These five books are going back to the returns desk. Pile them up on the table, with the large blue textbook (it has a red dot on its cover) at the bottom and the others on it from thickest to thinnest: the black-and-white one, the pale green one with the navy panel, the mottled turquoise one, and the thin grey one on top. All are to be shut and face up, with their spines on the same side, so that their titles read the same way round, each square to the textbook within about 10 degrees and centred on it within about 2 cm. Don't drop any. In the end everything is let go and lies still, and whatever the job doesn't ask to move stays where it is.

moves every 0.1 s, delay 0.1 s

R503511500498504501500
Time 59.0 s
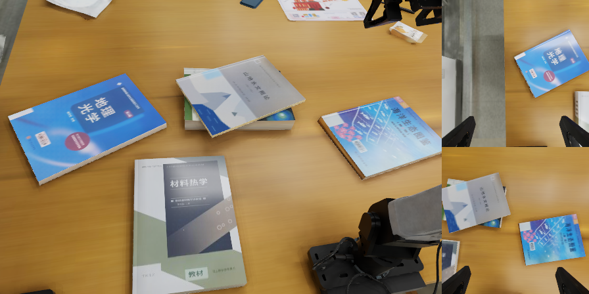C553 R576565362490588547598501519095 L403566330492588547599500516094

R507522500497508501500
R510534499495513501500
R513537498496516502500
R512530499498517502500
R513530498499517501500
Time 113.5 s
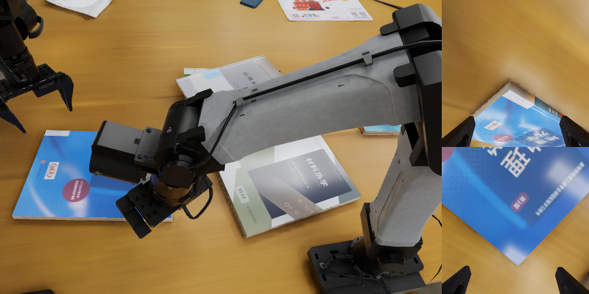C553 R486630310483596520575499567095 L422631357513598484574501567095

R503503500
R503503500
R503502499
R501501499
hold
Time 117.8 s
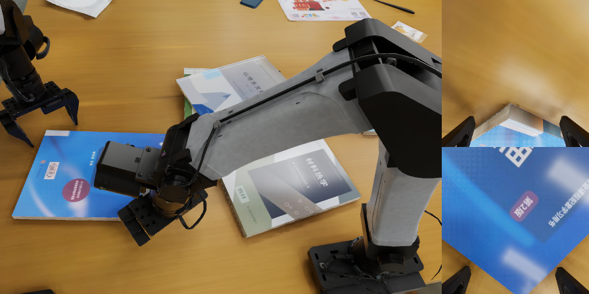C553 R485641310483597520575499566095 L423641355514598485574499567095

hold
R496500504 L507499493
R492498509 L513498487
R490498511 L514499485
R487496511 L514503486
R480492509502499505500 L514507486496500497500
R473488509503498510500 L517509483493499495500
R472487500502500511500 L522507479491501493500
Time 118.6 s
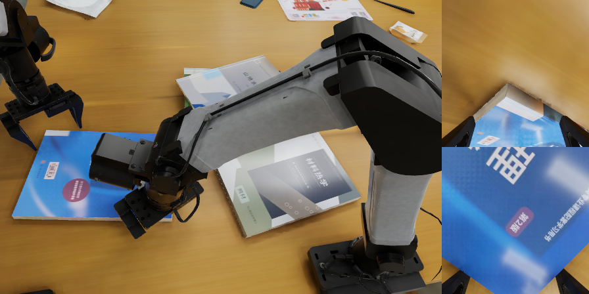C553 R483642313484597520576499565095 L427639351514598485575500566095

R471487492501501512500 L528507474490503491500
R474487482501506512500 L533507470490506491500
R477488475501510511500 L535507468490509492500
R480489466500512510500 L536508466491511492500
R483490461498513509500 L533509468492512494500
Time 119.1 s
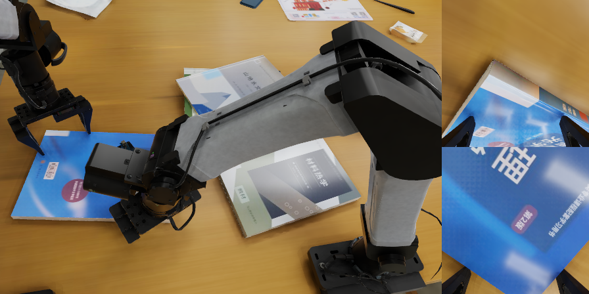C553 R482641309483595525581499559095 L435638346514597480581500559095

R486491461497514508500 L529509469493512494500
R489493466497514507500 L525508474494511495500
R491495474498513505500 L520508478495509496500
R494496480498511504500 L518508480495508496500
R495497484499510502500 L516508481496507496500
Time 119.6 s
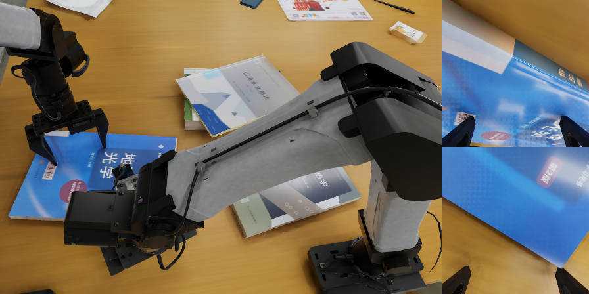C553 R479640296481595525588505547095 L442638340513596475588500547095

R497497487500509502500 L515508483496506496500
R498498488500507501500 L514508484496505497500
R500498489501506500500 L512508486496505497500
R499498493501504500500 L510508487496503497500
R498497493501504500500 L510508487496503497500
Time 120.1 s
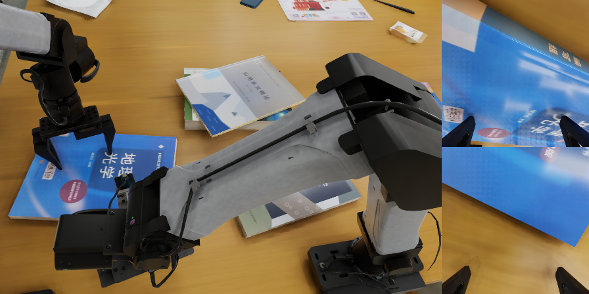C553 R479640291483595526592506539095 L445638337512596474591500542095

R499497493501504500500 L511508486497504497500
R499497492501504500500 L512508486497505497500
R499498493501503500500 L510508487497504497500
R499498496 L507508490496502497500
R498498498 L505508491496501497500
